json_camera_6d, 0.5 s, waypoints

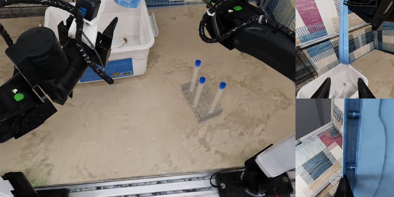R -2 -316 463, -77 -64 -6, 17 -30 94, 0. L -91 -167 512, 39 -80 46, 89 46 4, 44. Camera 714, 0 -51 -86
{"right": {"position": [-0.002, -0.316, 0.463], "rotation": [0.616, -0.712, -0.336, 0.169, -0.297, 0.940], "gripper": 0.000}, "left": {"position": [-0.091, -0.167, 0.512], "rotation": [0.244, -0.390, -0.888, 0.889, 0.456, 0.044], "gripper": 0.044}}

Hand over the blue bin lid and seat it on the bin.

{"right": {"position": [-0.003, -0.317, 0.466], "rotation": [0.616, -0.716, -0.328, 0.175, -0.282, 0.944], "gripper": 0.000}, "left": {"position": [-0.069, -0.210, 0.519], "rotation": [0.210, -0.363, -0.908, 0.893, 0.448, 0.027], "gripper": 0.044}}
